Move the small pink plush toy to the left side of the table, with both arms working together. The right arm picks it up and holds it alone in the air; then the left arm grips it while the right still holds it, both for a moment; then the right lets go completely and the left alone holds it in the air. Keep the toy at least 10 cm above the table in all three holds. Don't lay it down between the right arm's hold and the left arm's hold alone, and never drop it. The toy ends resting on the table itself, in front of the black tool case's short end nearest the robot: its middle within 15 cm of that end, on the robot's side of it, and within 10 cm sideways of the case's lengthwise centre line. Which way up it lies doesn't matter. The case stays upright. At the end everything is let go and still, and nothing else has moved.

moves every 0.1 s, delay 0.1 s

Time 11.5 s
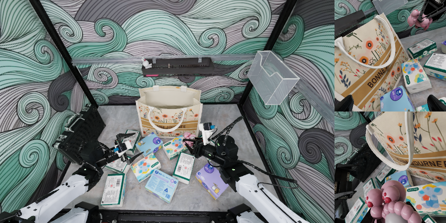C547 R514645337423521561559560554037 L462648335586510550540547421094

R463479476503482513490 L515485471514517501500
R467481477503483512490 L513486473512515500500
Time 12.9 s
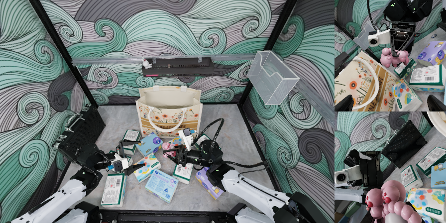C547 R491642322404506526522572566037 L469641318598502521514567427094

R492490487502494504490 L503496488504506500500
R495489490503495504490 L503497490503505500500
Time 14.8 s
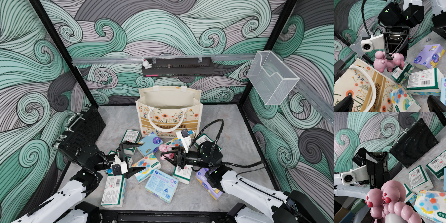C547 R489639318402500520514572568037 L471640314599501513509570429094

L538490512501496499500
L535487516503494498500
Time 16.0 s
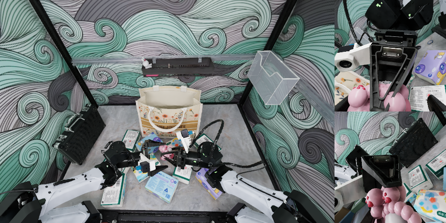C547 R489640318402501520515572568037 L494642316599505513506569428094

L508489508502497497500
L508490508502497497500
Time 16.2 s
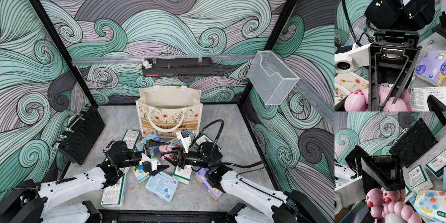C547 R489640318402501520515572568037 L495642317599505513506569428094

L508489508502498497500
L507490507502498497460
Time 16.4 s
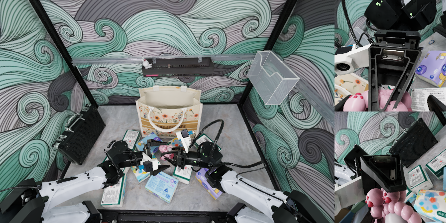C547 R489640318402501520515572568037 L496642317599505514507569428094

L505490507502498497460
R500498501 L503492504501499497460
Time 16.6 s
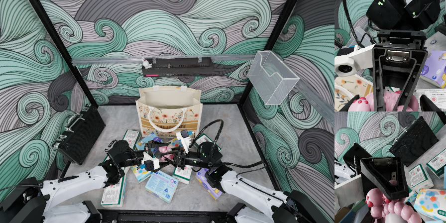C547 R488640317402501519514572568037 L497641318599504515508570429069

R500498502 L503494502501499498460
R500498502 L503494502501499498460
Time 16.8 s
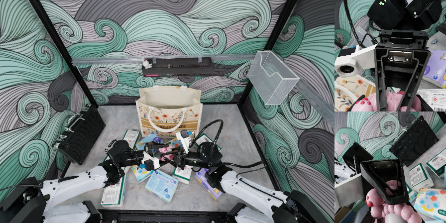C547 R488640317402501519514572567037 L497641318599504515508570429062

R500498502 L503494502501499498460
R500498502 L503494502
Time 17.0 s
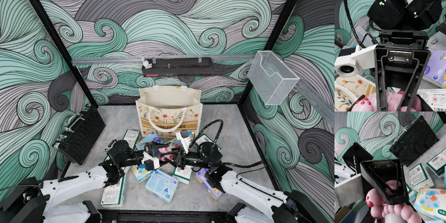C547 R488640317402501519514572567037 L497641318599504515508570429062

R500498502 L503494502
R500498502 L503494502
R500498502 L503494502
R500498502 L503494501
R500498502 L503494501
R500498502 L503494501
R500498502 L503494501
R500498502502501500540 L503494502
R500498502501501500540 L503494501
R500498502501501500540 L503494501
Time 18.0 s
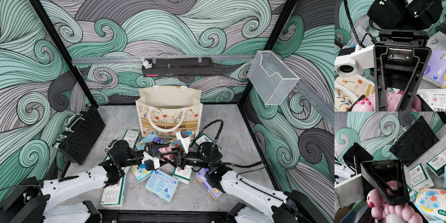C547 R488640318402501519514572568058 L497641318599504515508570429062

R500498501501500500520 L500493503
R500498501501500500515 L498496504
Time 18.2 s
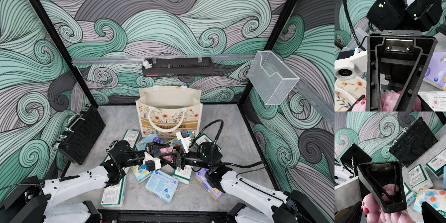C547 R489640318402501520515572568083 L498640317599503515509570429062

R500498500501500500506 L498499503
L499501501
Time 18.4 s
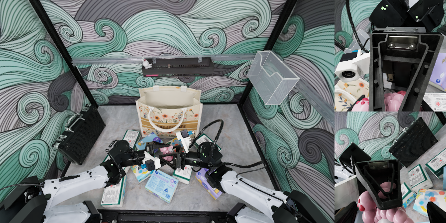C547 R489640318402501520515572568093 L498639318599502515509571430062

L499501501
L499501501
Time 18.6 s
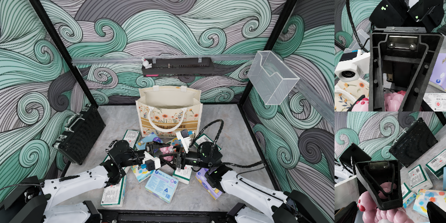C547 R488640318402501520515572568093 L498639318599502515509570430062

R507500499 L491501501
R515500497 L484501500
R528500495 L471502505499496502490
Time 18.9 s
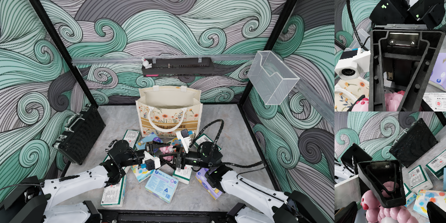C547 R489639318402500521515571569093 L497639319599502516510571430062

R538503494 L462506506499495505490
R539509491496497498500 L461511507498494507490
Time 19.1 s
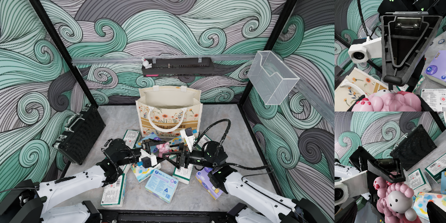C547 R494636319403498523515569571093 L493637321598500520514571431062

R537511490495495497500 L462517509497492510490
R535511490494494497500 L463524510495491512490
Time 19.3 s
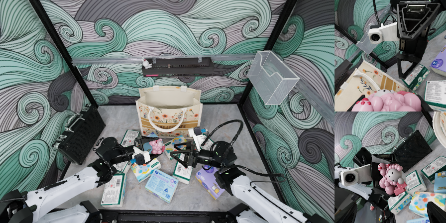C547 R501634319403497525516568571093 L486635325596501526517572433062

R533511490494493497500 L465526510494490513490
R528510489493493498500 L464527510494489513490
